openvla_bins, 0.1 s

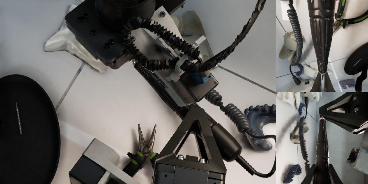R 58 34 686, 15 -88 45, 4 -45 -89, 22. L -12 -45 715, 0 40 91, -74 62 -27, 6. Camera 753, 1 -38 -93

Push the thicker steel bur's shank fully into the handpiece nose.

128 128 129 127 128 127 0 128 128 128 128 128 128 0
